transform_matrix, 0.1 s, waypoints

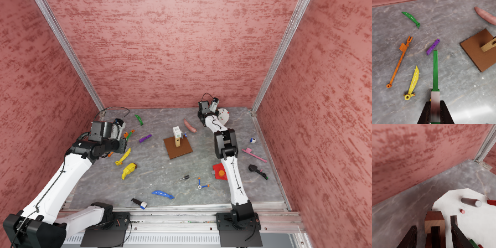R 662 -269 68, 68 -55 -49, -57 -81 10, 38. L 299 244 228, 61 -14 -78, -21 -98 1, 9. Camera -124 -60 889, 64 0 -77, 0 -100 0
right matrix: 0.451 -0.575 0.683 0.662 -0.209 -0.812 -0.545 -0.269 0.868 0.103 -0.486 0.068; gripper: 0.038
left matrix: 0.768 -0.206 0.607 0.299 -0.155 -0.979 -0.136 0.244 0.622 0.010 -0.783 0.228; gripper: 0.009

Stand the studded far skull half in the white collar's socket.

right matrix: 0.461 -0.568 0.682 0.665 -0.214 -0.817 -0.535 -0.273 0.861 0.101 -0.498 0.067; gripper: 0.037
left matrix: 0.768 -0.197 0.609 0.300 -0.153 -0.980 -0.125 0.244 0.621 0.003 -0.783 0.228; gripper: 0.000
